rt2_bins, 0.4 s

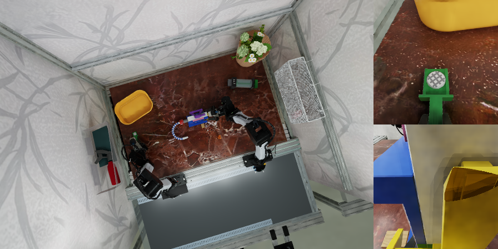R 369 -29 52, 0 97 -25, 100 0 0, 41. L 341 459 15, 82 13 -56, 15 -99 0, 11. Camera 285 116 1378, 5 -1 -100, -27 -96 0

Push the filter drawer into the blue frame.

0 128 128 128 128 128 128 174 128 119 164 129 130 115 240
